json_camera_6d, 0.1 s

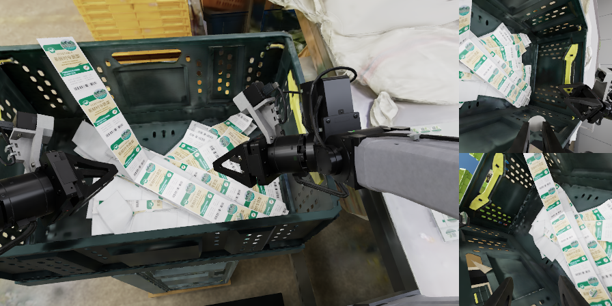R -2 12 547, -84 9 53, 50 -25 83, 49. L -183 31 483, 60 -22 77, 62 -49 -61, 15. Camera 588, 7 -43 -90
{"right": {"position": [-0.002, 0.012, 0.547], "rotation": [-0.205, -0.965, -0.164, 0.501, -0.247, 0.829], "gripper": 0.049}, "left": {"position": [-0.183, 0.031, 0.483], "rotation": [-0.513, -0.843, 0.162, 0.615, -0.493, -0.615], "gripper": 0.015}}

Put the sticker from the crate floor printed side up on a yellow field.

{"right": {"position": [-0.006, -0.008, 0.497], "rotation": [-0.148, -0.885, -0.442, 0.318, -0.466, 0.826], "gripper": 0.049}, "left": {"position": [-0.153, 0.018, 0.449], "rotation": [-0.482, -0.851, 0.208, 0.450, -0.445, -0.775], "gripper": 0.000}}
